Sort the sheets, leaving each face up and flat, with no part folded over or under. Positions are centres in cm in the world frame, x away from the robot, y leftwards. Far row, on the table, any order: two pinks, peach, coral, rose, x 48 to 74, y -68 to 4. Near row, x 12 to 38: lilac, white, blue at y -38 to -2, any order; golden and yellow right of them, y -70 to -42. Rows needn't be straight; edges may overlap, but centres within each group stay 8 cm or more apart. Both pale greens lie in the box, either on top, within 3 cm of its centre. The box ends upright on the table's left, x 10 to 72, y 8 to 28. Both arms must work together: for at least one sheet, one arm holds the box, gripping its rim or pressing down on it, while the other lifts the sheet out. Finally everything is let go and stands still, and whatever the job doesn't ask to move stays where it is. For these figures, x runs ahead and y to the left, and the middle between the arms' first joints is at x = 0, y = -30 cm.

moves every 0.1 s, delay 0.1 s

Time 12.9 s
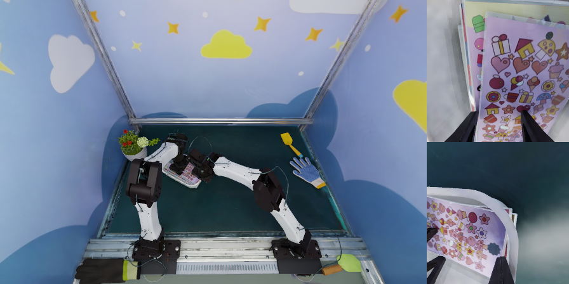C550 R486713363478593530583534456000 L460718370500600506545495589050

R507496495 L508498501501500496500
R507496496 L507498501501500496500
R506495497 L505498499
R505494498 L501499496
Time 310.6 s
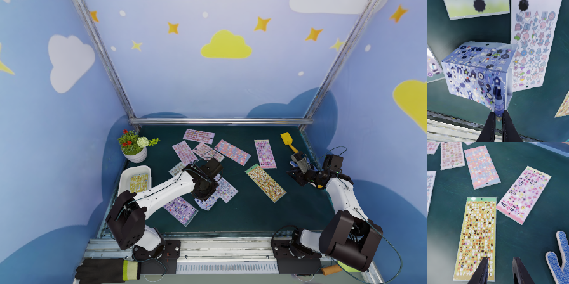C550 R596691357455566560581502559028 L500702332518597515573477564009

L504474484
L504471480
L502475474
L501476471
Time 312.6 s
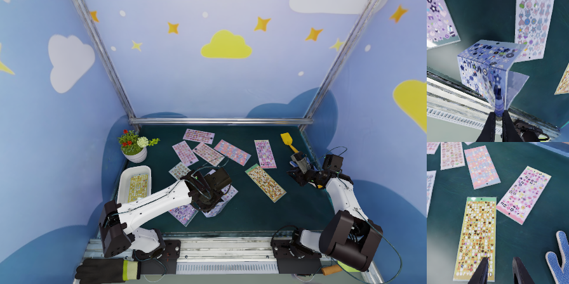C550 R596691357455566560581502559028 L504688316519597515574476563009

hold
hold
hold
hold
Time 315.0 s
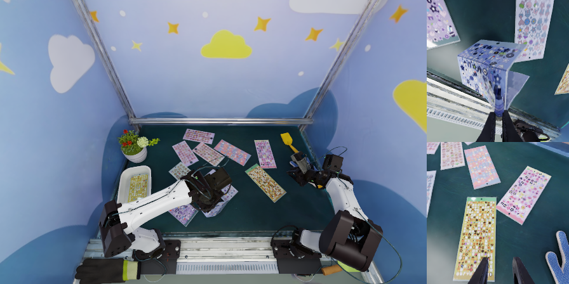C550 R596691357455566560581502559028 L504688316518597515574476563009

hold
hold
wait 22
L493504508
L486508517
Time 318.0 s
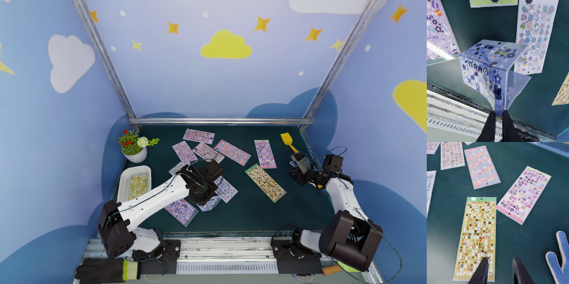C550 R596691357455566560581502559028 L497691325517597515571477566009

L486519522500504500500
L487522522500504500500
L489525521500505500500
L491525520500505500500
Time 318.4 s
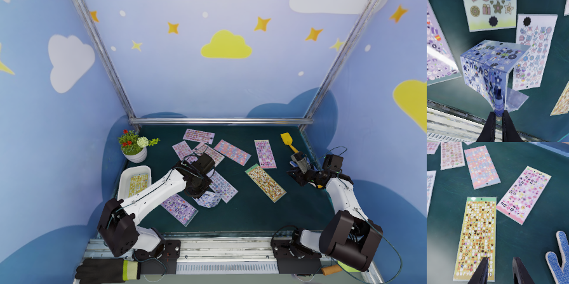C550 R596691357455566560581502559028 L492696333518597516571477566009

L495518513500504500500
L499512505500504500500
L501506499500503500500
L500506497
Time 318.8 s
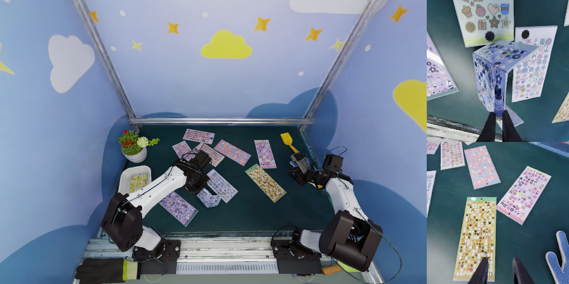C550 R596691357455566560581502559028 L490700338518597516573476565009

L499506496
L499506496
L499505496
L499503498
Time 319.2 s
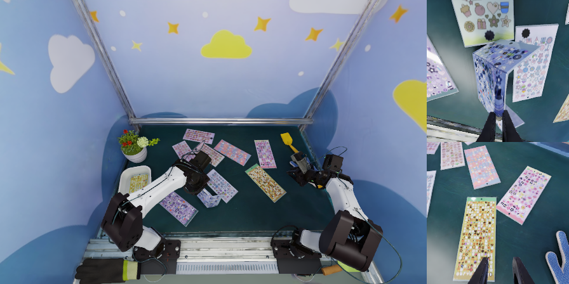C550 R596691357455566560581502559028 L490701337518597515573477564009

hold
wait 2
L507503504
L513506509
L518509513
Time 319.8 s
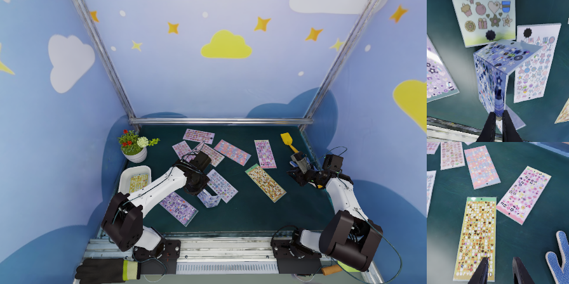C550 R596691357455566560581502559028 L490702338517597514574477564009

L523507516
L523507517
L521509516
L519512514
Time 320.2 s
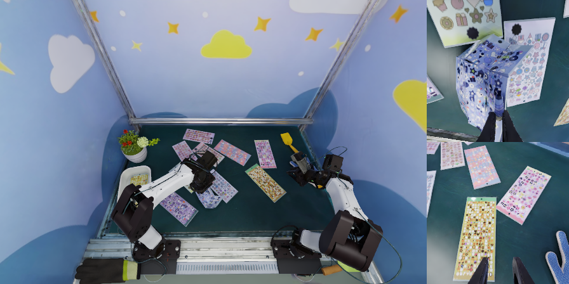C550 R596691357455566560581502559028 L498706342519597514575477562009

L518514513499497501500
L516516513499497502500
L515517513498496503500
L509511510499496502500
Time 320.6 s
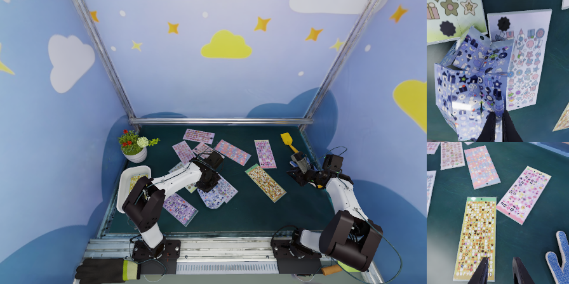C550 R596691357455566560581502559028 L503710344519597513576478561009

L503506506500496502500
L499500504501497502500
L498498503501497502500
L497499503500497502500
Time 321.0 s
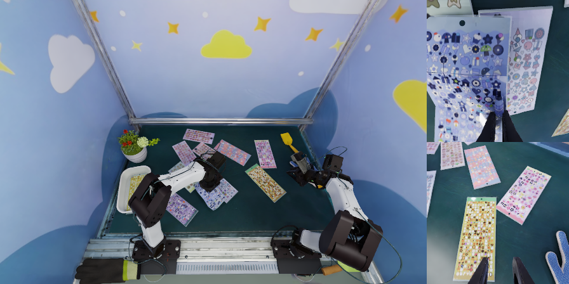C550 R596691357455566560581502559028 L505713346518598512575478562009

L497498503500497502500
L498498503500498502500
L499499502
hold
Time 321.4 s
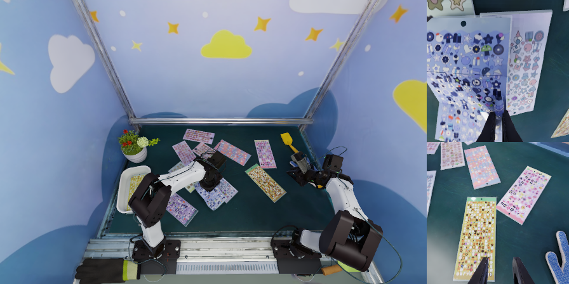C550 R596691357455566560581502559028 L505713346516598513574479564009

hold
hold
hold
hold
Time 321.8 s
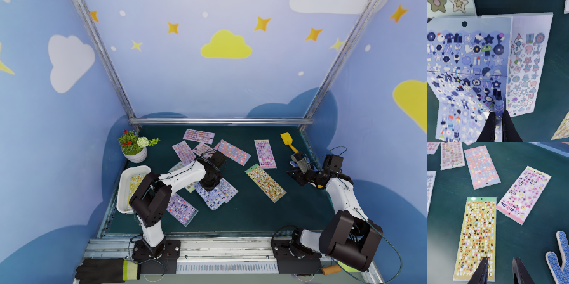C550 R596691357455566560581502559028 L504713347516598513574480564009

L501510498499500501500
L502520495498500503500
L502525490497500504500
L501526484496500504500
L498521477496500504500
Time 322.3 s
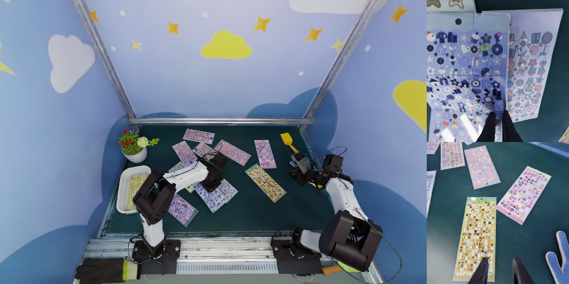C550 R596691357455566560581502559028 L505718345512599510575484564009

L496517475497500503500
L496515477
L497513479
L499506488
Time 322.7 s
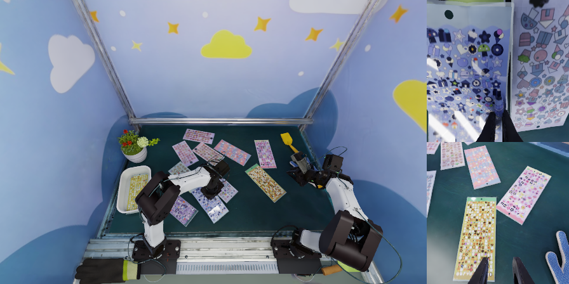C550 R596691357455566560581502559028 L504723338508599506576490565009

L501499495
L501495498502499498500
L501496498
L501496498
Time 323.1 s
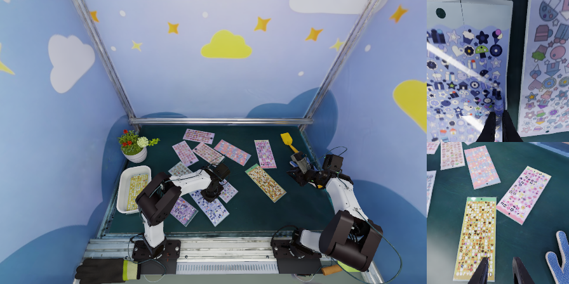C550 R596691357455566560581502559028 L504725336507600506575491565009

L501496498
L501496498
L500497499
hold
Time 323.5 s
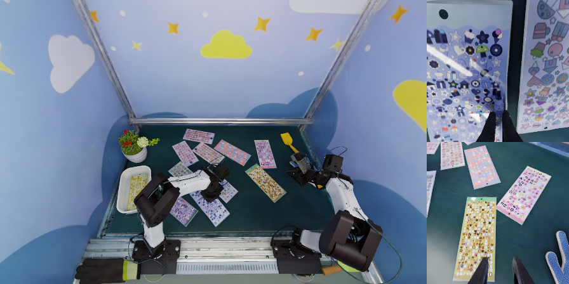C550 R596691357455566560581502559028 L504724336509599507575489565009

hold
hold
hold
L500500499500500500514
hold
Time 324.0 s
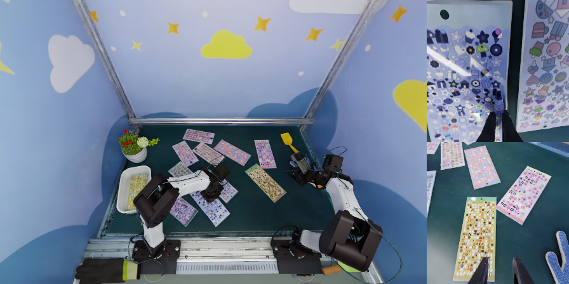C550 R596691357455566560581502559028 L504724336509599507575488565012

L499499499
L500499500500500500494
L500498500500500500504
hold
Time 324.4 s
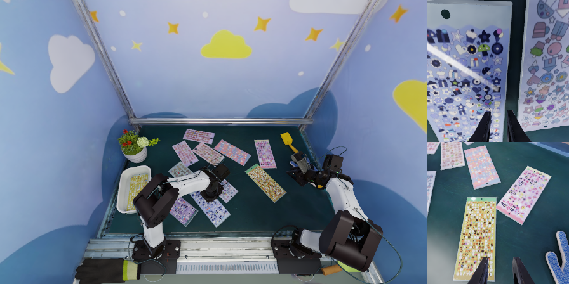C550 R596691357455566560581502559028 L504724336509599507575488565020

L498486499
L497474498
L477468501500504500500
L459466506500508499500
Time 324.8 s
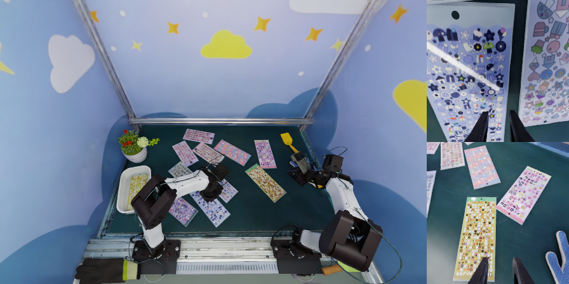C550 R596691357455566560581502559028 L503719335510599508575487565025

L438472507499512500500
L426480503497516502500
L426485498495520503496
L429485497495522502500
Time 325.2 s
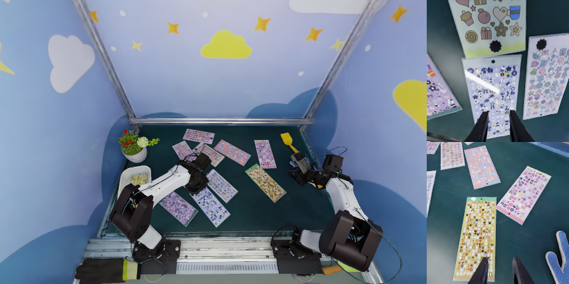C550 R596691357455566560581502559028 L484709340511599511577484562024

L431486498495523501500
L432488497495524501500
L432492498496525501500
L434493501497526500500
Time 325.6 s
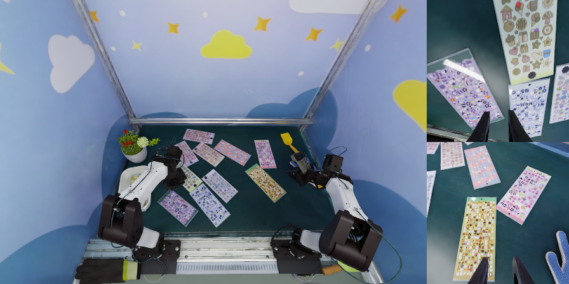C550 R596691357455566560581502559028 L458705342509599507584489553022

L434493505498525499500
L433495508499525499500
L433499508498525499500
L433501508498525499500
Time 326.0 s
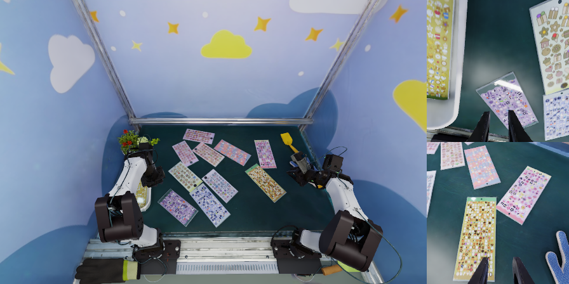C550 R596691357455566560581502559028 L434703344508600505591491541022

L446507507498523499495
L458514505499520499495
L476524502498515499500
L486530503500511499500
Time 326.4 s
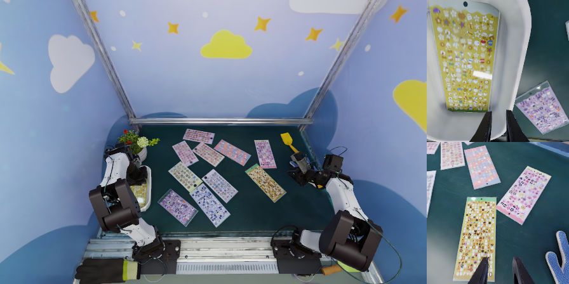C550 R596691357455566560581502559028 L416705344508600502596492528017

L492525504501507499500
L496518503500505499500
L496509505501503499500
L497507505
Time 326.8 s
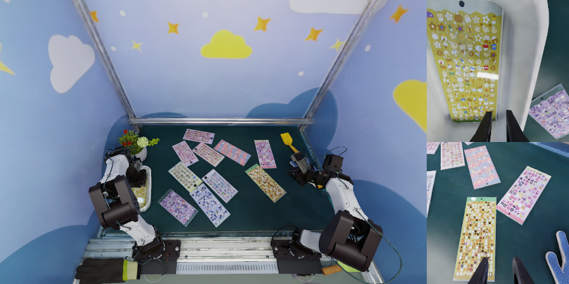C550 R596691357455566560581502559028 L414710345508600501597492522017

L498507503
L498507503
L499506502
L500504501
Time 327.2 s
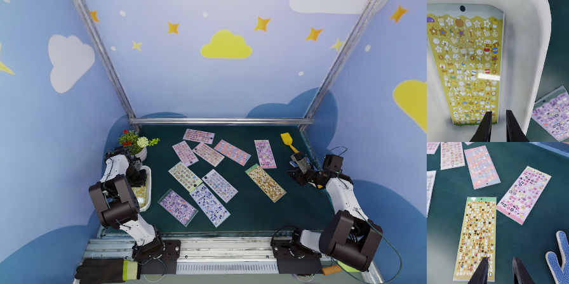C550 R596691357455566560581502559028 L413712345508600501598492520017

hold
hold
hold
hold
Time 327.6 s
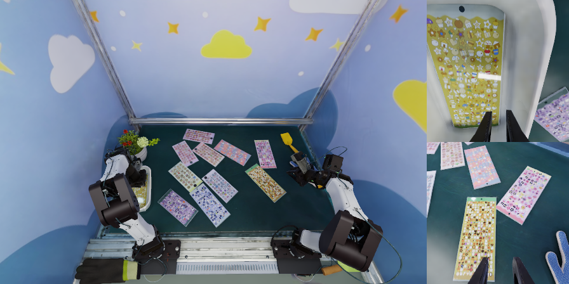C550 R596691357455566560581502559028 L413712345508600501598492520017

hold
hold
hold
hold
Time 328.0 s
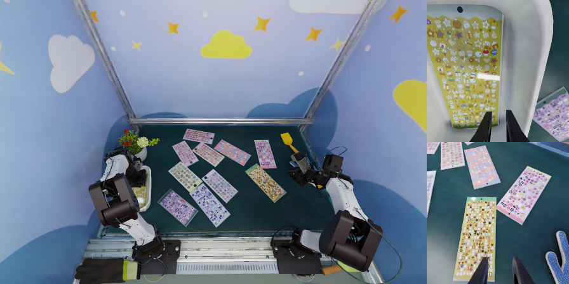C550 R596691357455566560581502559028 L413712346509600501598491520017

L500507501
L500515501500501501500
L500522501
L501525501499502501500
L499522503
L498519504500502502500
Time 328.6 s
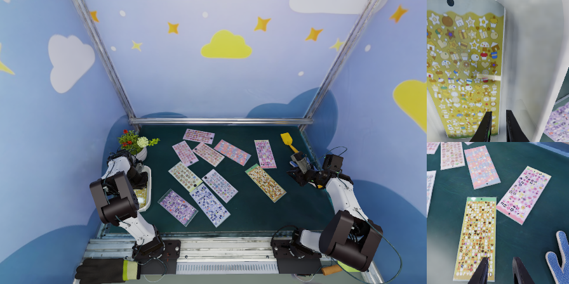C550 R596691357455566560581502559028 L413718345510600500598491520017

L498514503501502503500
L499511502
L499507501
L499504501
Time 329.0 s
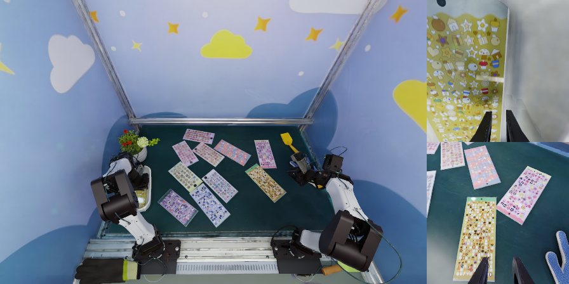C550 R596691357455566560581502559028 L413722346509600501598491519017

L499503501
L500503499
L500503498
L500502498
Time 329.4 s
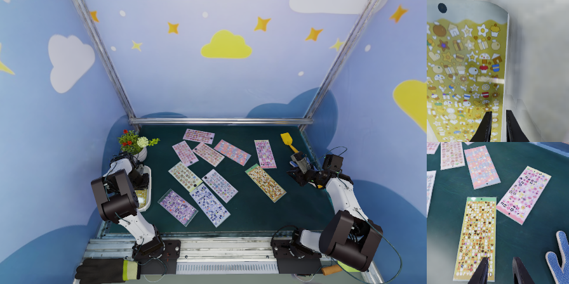C550 R596691357455566560581502559028 L413723346508600502598492518017

hold
hold
hold
hold
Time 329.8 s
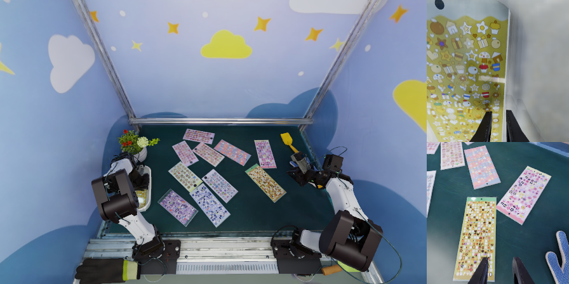C550 R596691357455566560581502559028 L413723346507600501598493518017

hold
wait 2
L500500500500500499494
L500500500500500499494
L500500500500500499492
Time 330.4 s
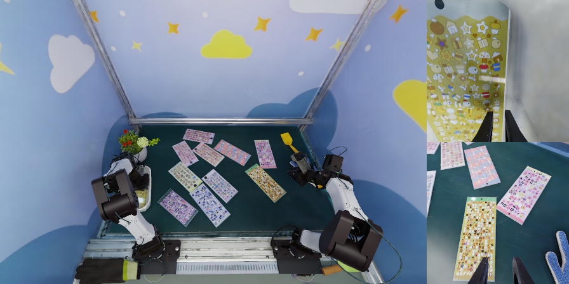C550 R596691357455566560581502559028 L413723346507600501598493518012

L500499501500499500493
L500499501500499500495
L500499501500499500495
L500499501500499500495
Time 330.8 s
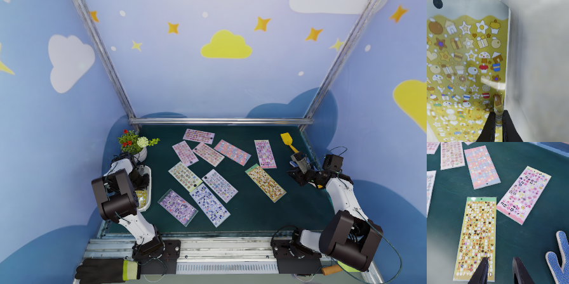C550 R596691357455566560581502559028 L413723346507600500598493518009

L500499501500499500504
hold
hold
hold
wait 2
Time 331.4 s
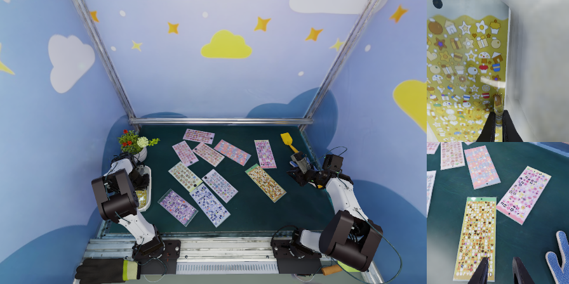C550 R596691357455566560581502559028 L413723346507600500598493518009

hold
hold
hold
hold
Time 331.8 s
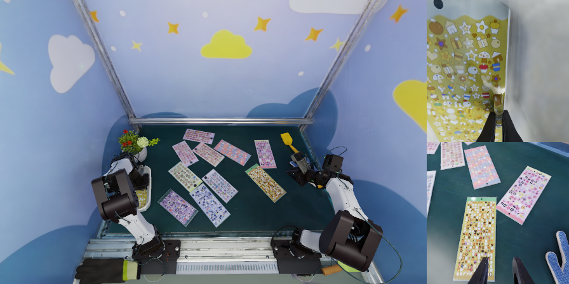C550 R596691357455566560581502559028 L413723346507600500598493518009

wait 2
L500495500
L500491500
L499486500
L498482499
L496477498
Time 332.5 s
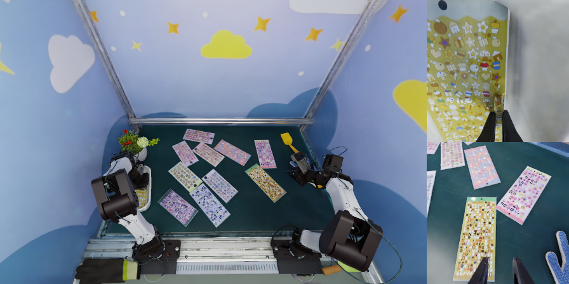C550 R596691357455566560581502559028 L413721346507600500598493518009

L494473497
L494478497
L496484497
L497490496
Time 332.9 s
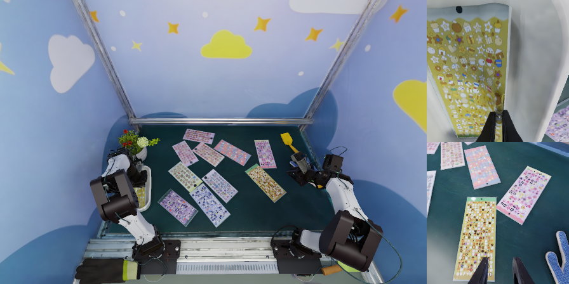C550 R596691357455566560581502559028 L412716347508600499598493519009

L498492497
L498492498
L497492498
L497493499
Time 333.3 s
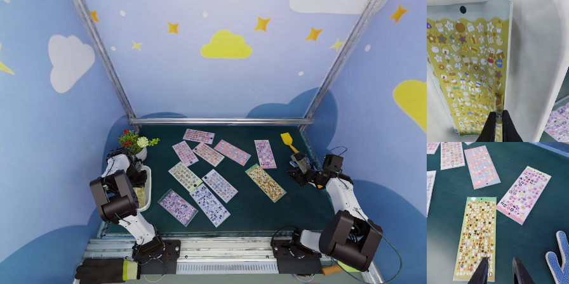C550 R596691357455566560581502559028 L412715346508600499598493519009

L498496499
hold
hold
hold
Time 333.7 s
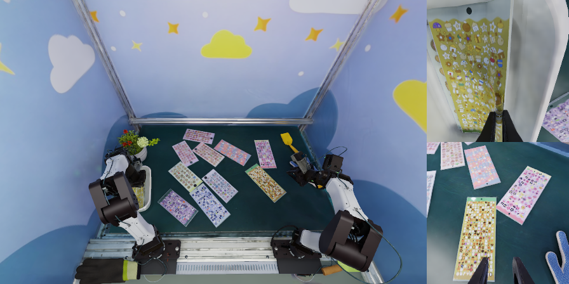C550 R596691357455566560581502559028 L411714346507600500598493518009

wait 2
L496485498
L492470496500500502500
L491454497
L493446496500501503500
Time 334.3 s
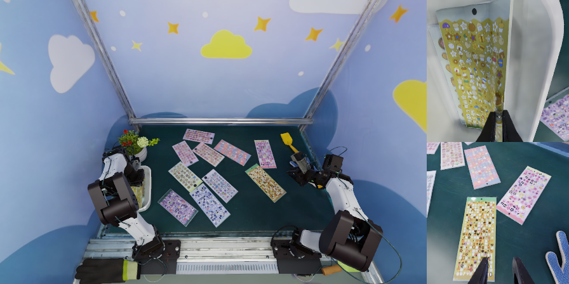C550 R596691357455566560581502559028 L409707346506600502598494518009

L501444494
L508445492497501499500
L529459485495499497500
L548472479495498495500
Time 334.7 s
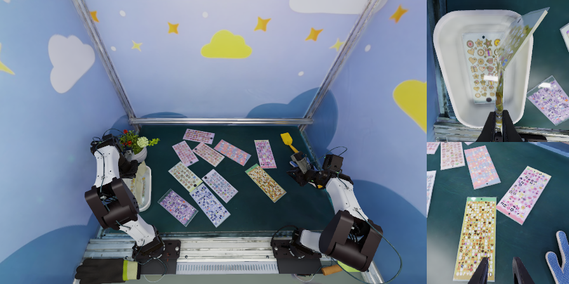C550 R596691357455566560581502559028 L408689347503600505598496518009

L570489473495497494500
L580498471496495493500
L585505471497492492500
L584507475498490492500
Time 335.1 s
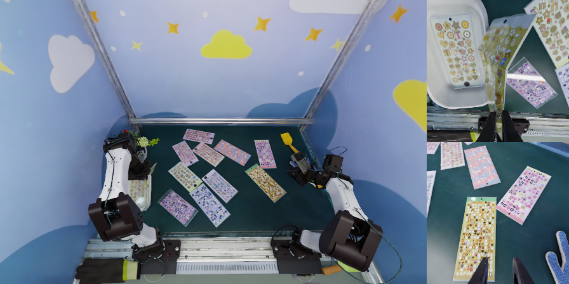C550 R596691357455566560581502559028 L429685340507600503599493514009

L582507478498488493500
L581507481499486493500
L581508484500484493500
L581509485500482493500
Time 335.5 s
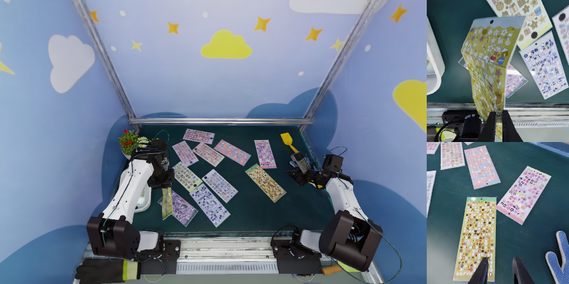C550 R596691357455566560581502559028 L457686331512599502598487513009

L581509487501481492500
L582510489501480492500
L583510491501479492500
L584512492501479492500
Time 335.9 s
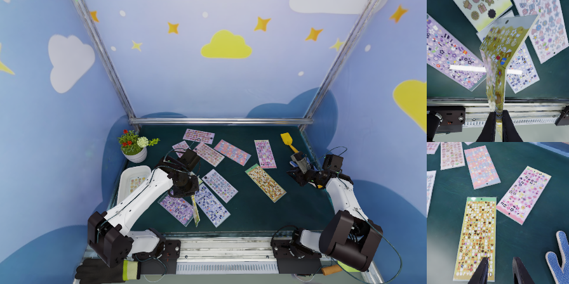C550 R596691357455566560581502559028 L483687323519598504596481519009

L585513496501479492500
L587509499503479491500
L587506507505480490500
L586507511506481491500
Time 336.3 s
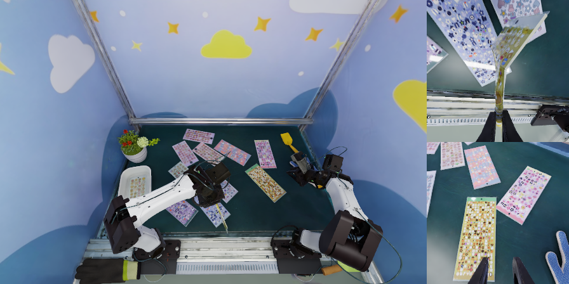C550 R596691357455566560581502559028 L509692317523597504593476529009

L581511520505483492500
L578514527505484492500
L563519528505487493500
L551522526505490495500
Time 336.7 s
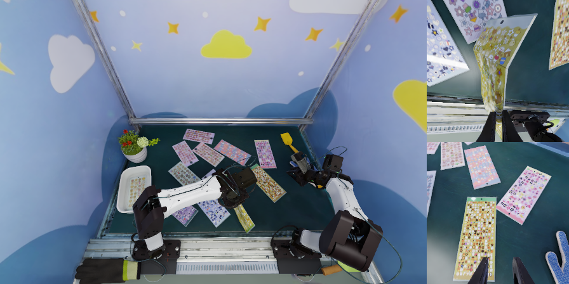C550 R596691357455566560581502559028 L534695320529595510587470538009

L538522521504493496500
L534522518504495496500
L534521517504496496500
L536521518504497496500
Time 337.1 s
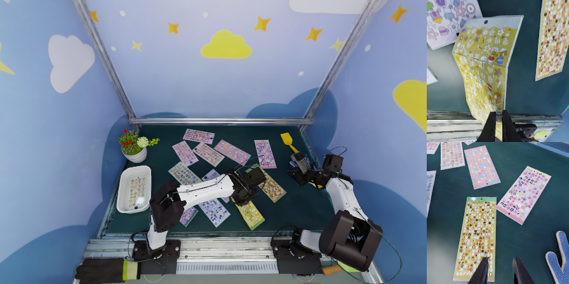C550 R596691357455566560581502559028 L545702326531594513584466543009

L538522519504498496500
L537524519504498496500
L527519514503498497500
L517513509503498498500
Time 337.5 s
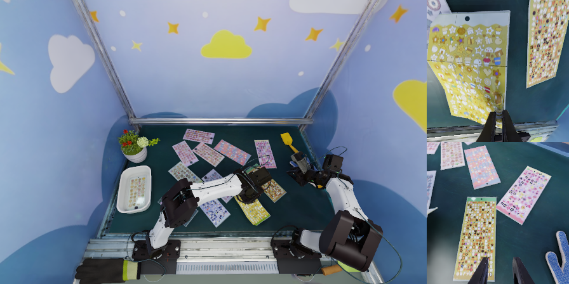C550 R596691357455566560581502559028 L553707330534593515583463543009

L510507506502498498500
L509505505502498498500
L508505505502498499500
L507505504
